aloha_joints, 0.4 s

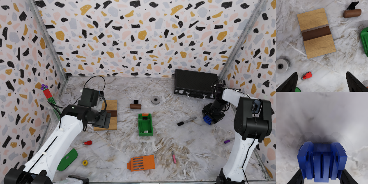R joints -8 119 83 -54 0 50, 379 -370 22, 1 0 -100, -86 -51 -1, 57. L joints -13 70 59 -48 -1 -1, 293 245 168, 51 -10 -86, -19 -98 0, 88. Camera -136 88 848, 66 -4 -75, -2 -100 3
[-0.220, 1.230, 1.026, -0.841, -0.017, -0.014, 0.89, -0.142, 2.078, 1.456, -0.937, -0.007, 0.866, 0.57]

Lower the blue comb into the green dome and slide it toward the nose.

[-0.220, 1.230, 1.026, -0.841, -0.017, -0.014, 0.89, -0.085, 1.953, 1.491, -1.100, -0.001, 1.081, 0.16]
